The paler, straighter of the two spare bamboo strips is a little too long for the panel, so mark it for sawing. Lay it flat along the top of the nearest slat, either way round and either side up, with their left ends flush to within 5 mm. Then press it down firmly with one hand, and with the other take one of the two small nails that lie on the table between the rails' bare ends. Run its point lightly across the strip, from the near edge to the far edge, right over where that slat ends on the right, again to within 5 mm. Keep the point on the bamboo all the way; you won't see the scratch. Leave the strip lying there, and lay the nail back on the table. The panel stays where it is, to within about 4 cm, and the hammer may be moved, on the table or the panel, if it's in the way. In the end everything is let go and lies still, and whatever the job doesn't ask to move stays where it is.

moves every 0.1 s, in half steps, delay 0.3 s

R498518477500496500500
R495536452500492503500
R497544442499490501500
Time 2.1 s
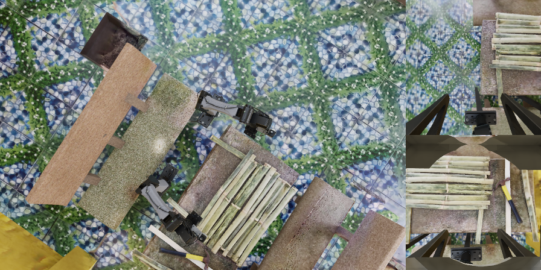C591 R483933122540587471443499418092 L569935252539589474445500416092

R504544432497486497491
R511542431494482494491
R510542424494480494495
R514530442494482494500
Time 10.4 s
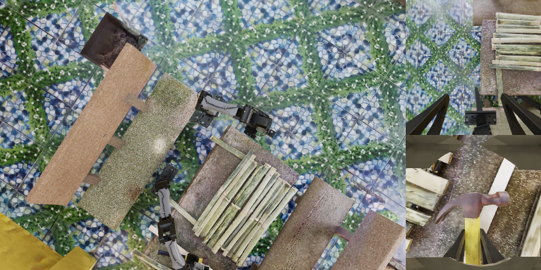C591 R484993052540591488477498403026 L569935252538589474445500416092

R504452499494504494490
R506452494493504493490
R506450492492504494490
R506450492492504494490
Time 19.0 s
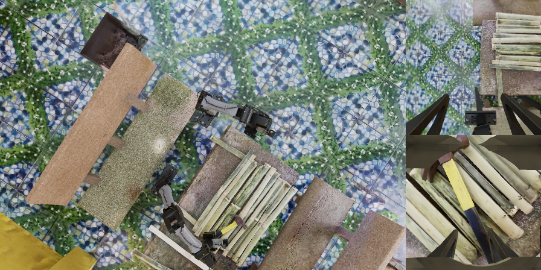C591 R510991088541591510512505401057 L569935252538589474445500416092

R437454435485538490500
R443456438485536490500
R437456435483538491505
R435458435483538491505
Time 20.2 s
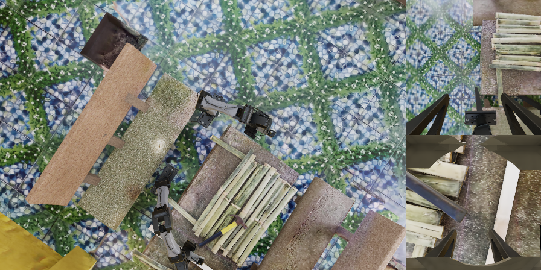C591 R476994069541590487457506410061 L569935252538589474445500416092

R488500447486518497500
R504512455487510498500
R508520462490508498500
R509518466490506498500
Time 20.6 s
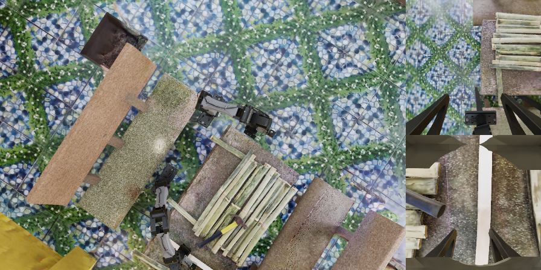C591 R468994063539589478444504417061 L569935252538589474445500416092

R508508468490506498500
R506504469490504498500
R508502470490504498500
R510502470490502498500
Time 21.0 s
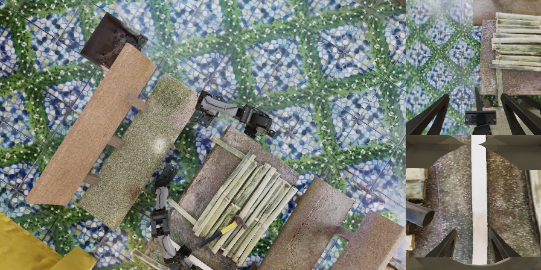C591 R468999060538589476441504420061 L569935252538589474445500416092

R510502470490502498500
R510496473490502498500
R509490475490502498500
R507484476489502497500
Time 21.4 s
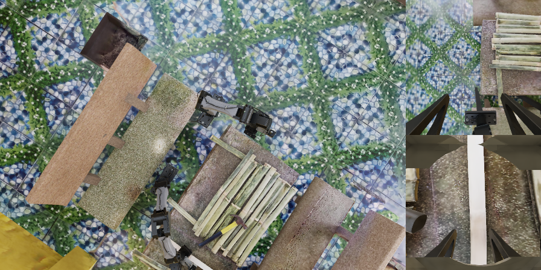C591 R468999059538589476440504420061 L569935252538589474445500416092

R507484476489502497500
R506484477490502498500
R507484479490500498500
R506486480490500498500
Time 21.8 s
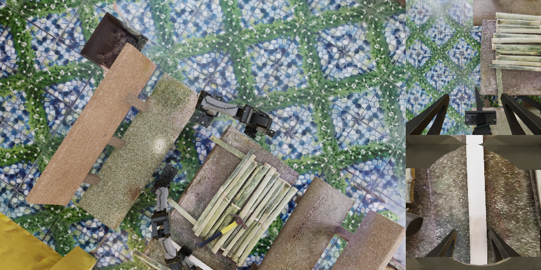C591 R468999059538589476439504421061 L569935252538589474445500416092

R506486480490500498500
R506484480490500498500
R506484480490500498500
R506486480490500498500
R506486480490500498500
R506486480490500498500
R506486480490500498500
R506486480490500498500
R506486483492500500500
R504488487494500500500
R504490490
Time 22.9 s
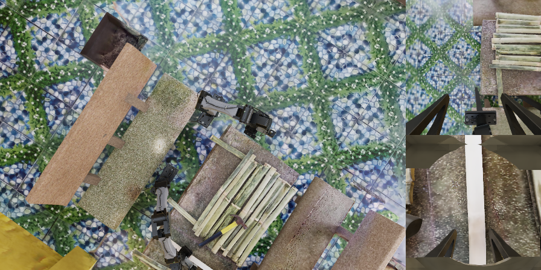C591 R468999058538589474439503421061 L569935252538589474445500416092

R503490492
R503490492
R503490492
R503490492
R502490490
R502490490
R502490490
R506492489
R509496486
R512500486
R512506486
R512508486
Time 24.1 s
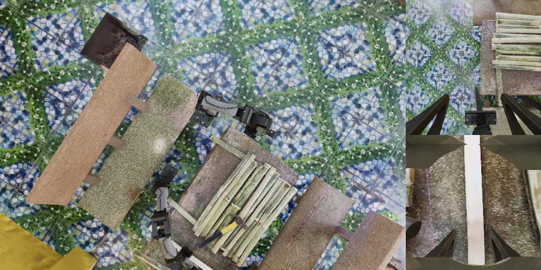C591 R469999057538588473439502421061 L569935252538589474445500416092

R509504486
R510504485
R510502485
R510502485
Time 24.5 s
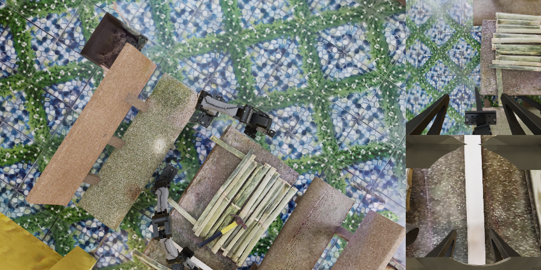C591 R471999056538589473439502421061 L569935252538589474445500416092

R509506486
R507508487
R506506489
R504508490
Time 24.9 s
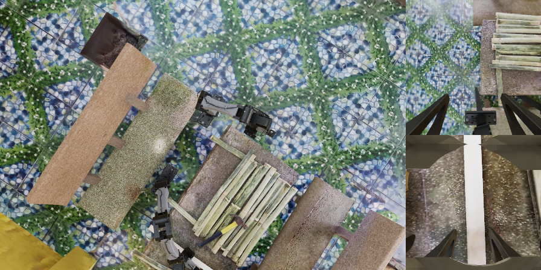C591 R472999055538588473439502421061 L569935252538589474445500416092

R503508492
R503512492
R502516493
R501520496
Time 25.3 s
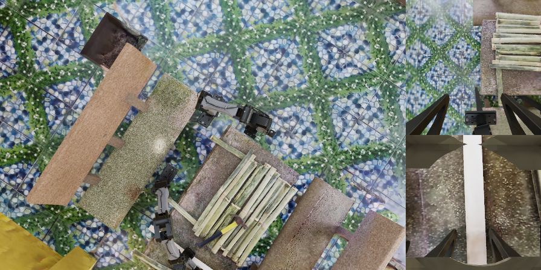C591 R473999054538588473439502421061 L569935252538589474445500416092

R500500500
R500500500500500500500
hold
hold
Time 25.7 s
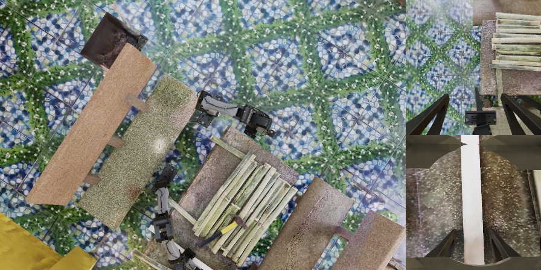C591 R473999052538588471439500421061 L569935252538589474445500416092

R500506503
R499512504503500500500
R499516504504500501500
R498522507
R497520506506500500460
R498520507506500500460
R498520510507500502460
R498520510507500502468
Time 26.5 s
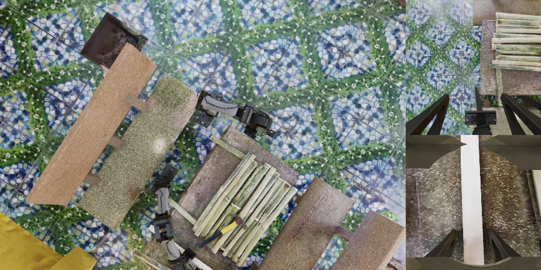C591 R473999052538587470439500421052 L569935252538589474445500416092

R498520510507500502468
R498520510507500502468
R497490508507500502490
R497460508
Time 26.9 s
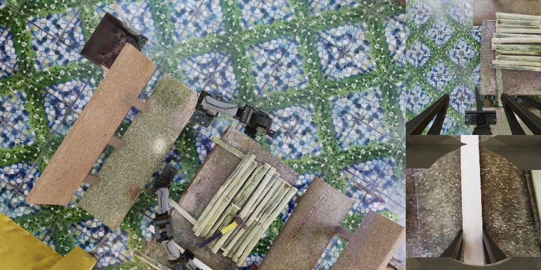C591 R474999052538587470439499421033 L569935252538589474445500416092

R497458508
R498434507503500500490
R498414510
R500390508
R500396506
R509392530494490497490
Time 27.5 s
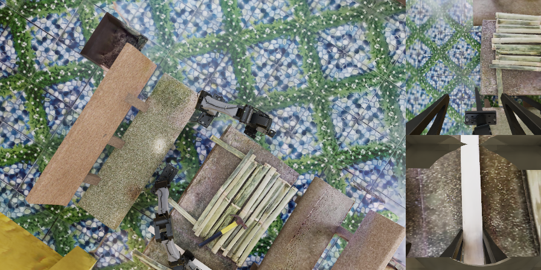C591 R473999052538588472439501421033 L569935252538589474445500416092

R517394558494480497490
R522396568494474497490
R530414583494464497490 L497508494500502500494
R534440598497458497490 L496518490500502500494
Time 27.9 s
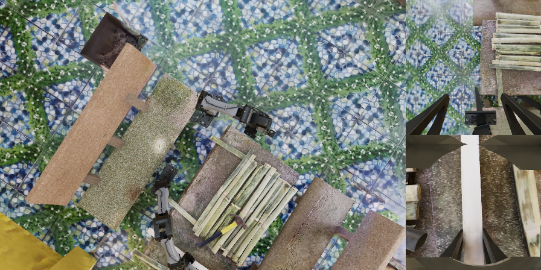C591 R474996052537589474439502420033 L569935252538589474445500416092

R531464601500458497490 L496520487
R535470605501454496490 L496520482500504497493
R536464604499454496490 L496516479500504494493
R532458594496456493490 L495514480499502493500
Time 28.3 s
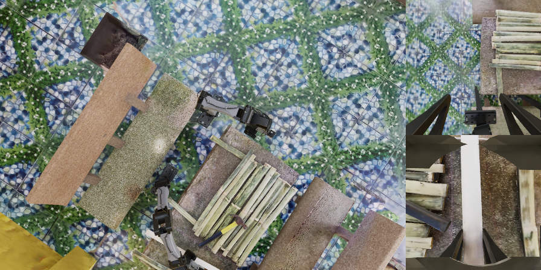C591 R478988060540589477450500413033 L569938251536590475445499417087

R534456598496454493490 L495518480499502493491
R535458602497454491490 L496520479499502493491
R531464598499456493490 L497518480499502493495
R532466602500456492490 L498520477499502493490
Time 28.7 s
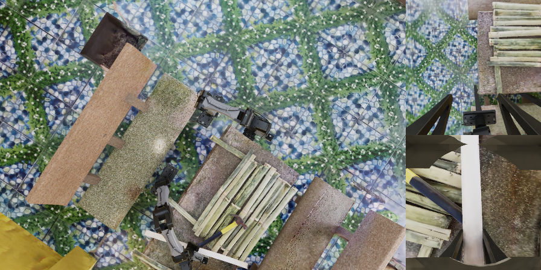C591 R484988072542590486468501405033 L567943247533591474442498419079

R532468605500454492490 L498522477497500491491
R528468601500458492490 L497520480497500491495
R529468605502456493490 L499520479497500491491
R531468607502454493490 L502520476497502491491
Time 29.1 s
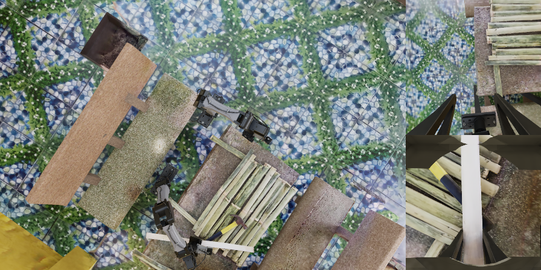C591 R490987082545589494486500401033 L566949244532591474439498421065

R527468599502458493490 L500518477499502493495
R527470605503456492490 L499520476499502493491
R524472608504456493490 L499522476499502493491
R520472601504460493490 L499522479499500493495
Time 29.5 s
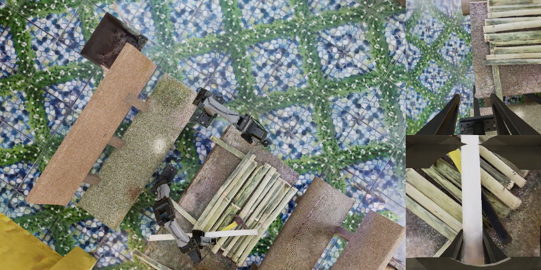C591 R497987094545589502506500400033 L564954240530592474437499422055

R522472606504458493490 L500524477499500493490
R522474609504456493490 L500524475496500493491
R518474602504460493490 L500522477496502493495
R518474605506458494490 L499522476497502494491
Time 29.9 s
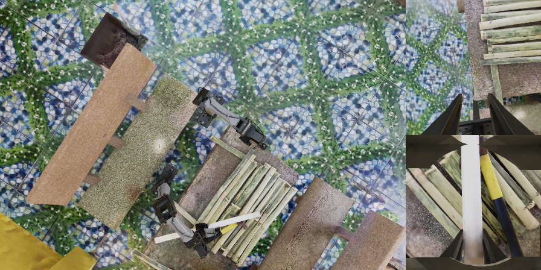C591 R503987105543590511525500403033 L563960237529592474435499424044

R518476605506458494490 L500522475499502493491
R514474598509462494490 L500522475499502493495
R515476602509460494490 L500528475499502496491
R514476603510458496490 L502532473499500496491
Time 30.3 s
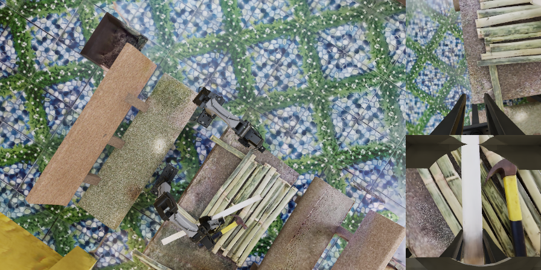C591 R510987117540590518543499410033 L561965233528592473433499426031

R510478596509462497490 L503532475499500496495
R514480601509460497490 L502536473500502497491
R514482595509460497490 L503536475500502497491
R514482589509462497490 L502534473501502496495
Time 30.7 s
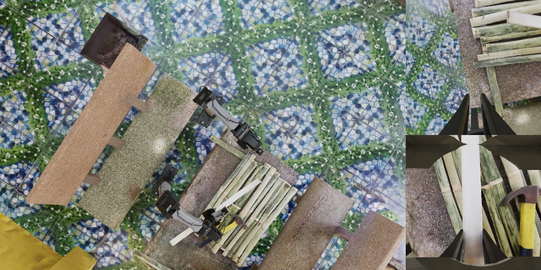C591 R516987129536590526559499419033 L560969230528592472431499428021

R507498568510470499490 L502530476501500496494
R501510547510480499490 L503522480500500497495
R497518534510486499490 L506518486
R497518528509488497490 L506516489
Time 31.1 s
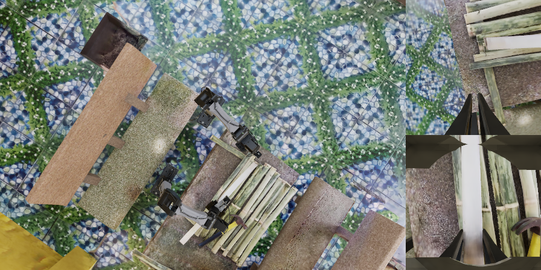C591 R521987142531590532573499432033 L558975226527592472429499430010

R495518527509490497490 L503516489
R495518527510490496490 L502516490
R495514527510490496490 L503514492503500497500
R495514524510490496490 L503514494
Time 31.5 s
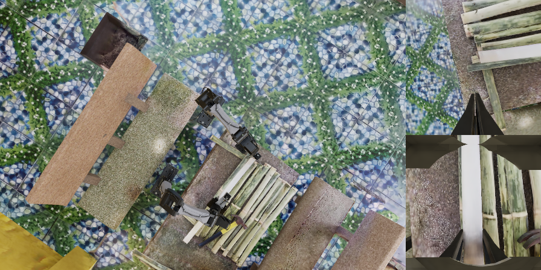C591 R522991145528590534576501435033 L558977224527592471428499430003

R497512525509490497490 L503514494
R495512527509490497490 L501514496
R494506525509490497490 L503512497
R491502522509492497490 L504510499
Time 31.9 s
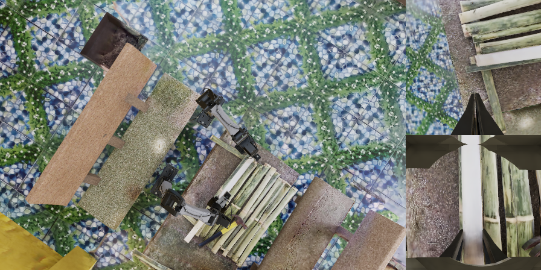C591 R522994146527590534577501437033 L558979223527592471428499431003

R491498520509492497490 L504508499
R490498521509494497490 L503508500
R490498521509494497490 L503506500
R488498520509494497490 L503506500
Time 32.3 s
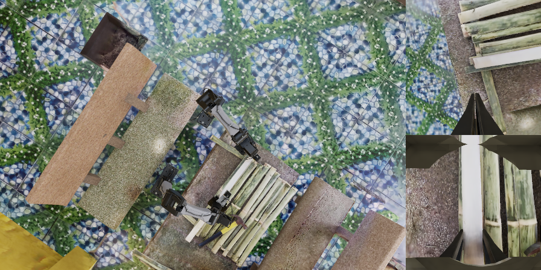C591 R523995147527590535578501438033 L558979223527592471428500431003

R488496520510494499490 L503506500
R490494521509494497490 L503506500
R490494521509494497490 L503506500
R491494520509494497490 L503506500
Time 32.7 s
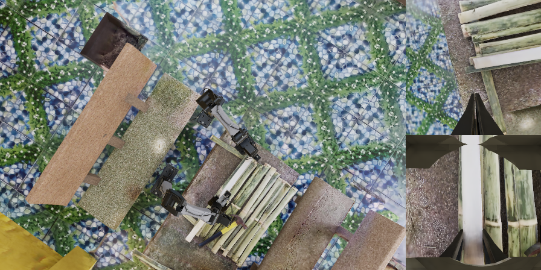C591 R523995147527590535578500438033 L558979223527592471428500431003

R488494520510494499490 L501506501
R488494520510494499490
R491494520509494497490
R491494520509494497490
R491494520509494497490
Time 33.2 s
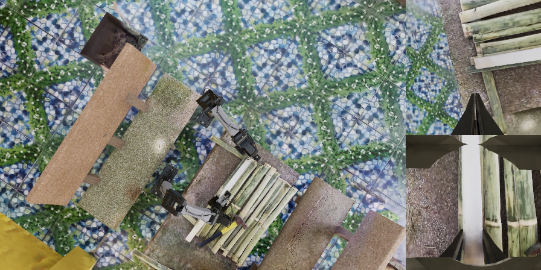C591 R523995147527590535578500438033 L558980223528592472428501430003

R491494520509494497490
R491494520509494497490
R491494520509494497490
R488494520509494497490
R490494521510494499490
R491494517509494497490
R493492515507494496490
R494494514506496497490
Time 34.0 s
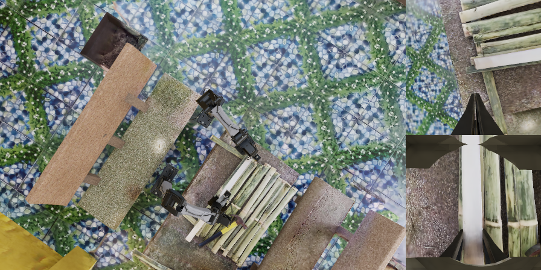C591 R523995147527590535579501438033 L558980223528592473428501430003

R494494514506496497490
R493494513507496499490
R497500523507496499490
R501506530506496497490
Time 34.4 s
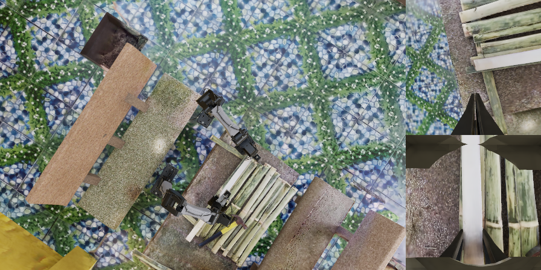C591 R523995148527589536579501439033 L558980223528592473428501430003

R502508534507498499490
R502510531507498499490
R504508524507502499490
R502508523507504499490
R500510523507504502490
R500512520507502502490
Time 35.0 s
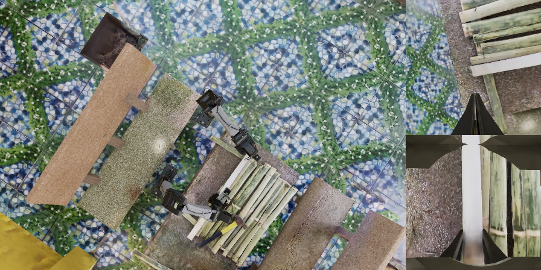C591 R524997151526589537581500441033 L558980223528592473428501430003

R498514516506502500490
R496512513506502500490
R494508511507502502490
R496502510507502502490
